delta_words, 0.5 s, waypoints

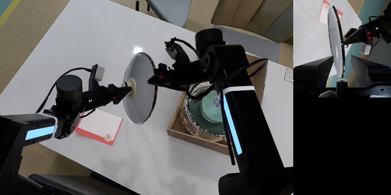R 26 584 259, -73 68 10, -68 -71 -15, 39. L -68 660 268, 82 36 43, -51 82 28, 43. Camera 919, 0 94 34, 100 0 0

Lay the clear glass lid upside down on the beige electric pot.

R left 12 down 10 away 3 tipleft 1 open 1 L close 43
